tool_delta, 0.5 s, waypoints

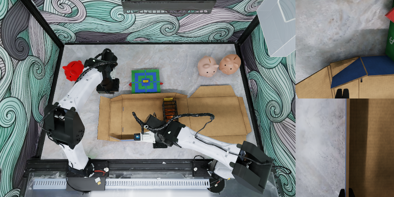R 26 828 100, -28 96 -1, -4 0 100, 3. L -182 786 330, 0 100 0, 100 0 0, 0. Camera 893, 0 94 35, 100 0 0

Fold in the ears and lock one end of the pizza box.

R498496506502499500497 L500501500500500500501
